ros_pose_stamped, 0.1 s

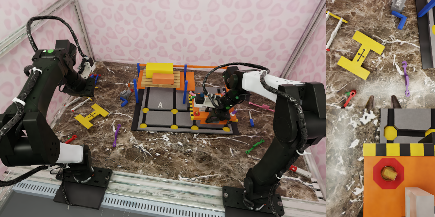R 273 -136 112, -4 49 -87, 99 14 3, 31. L 237 333 209, 41 -5 -91, -2 -100 4, 20. Camera -278 -32 746, 67 10 -74, 15 -99 0
right_pose: {position: {x: 0.2734, y: -0.1360, z: 0.1118}, orientation: {x: -0.629, y: -0.734, z: -0.180, w: 0.183}}
right_gripper: {position: 0.0309}
left_pose: {position: {x: 0.2368, y: 0.3334, z: 0.2089}, orientation: {x: 0.978, y: -0.006, z: 0.208, w: 0.023}}
left_gripper: {position: 0.0199}

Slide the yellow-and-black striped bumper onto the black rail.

right_pose: {position: {x: 0.2870, y: -0.1405, z: 0.0966}, orientation: {x: -0.644, y: -0.722, z: -0.171, w: 0.186}}
right_gripper: {position: 0.0000}
left_pose: {position: {x: 0.2403, y: 0.3401, z: 0.2095}, orientation: {x: 0.976, y: -0.005, z: 0.219, w: 0.006}}
left_gripper: {position: 0.0183}
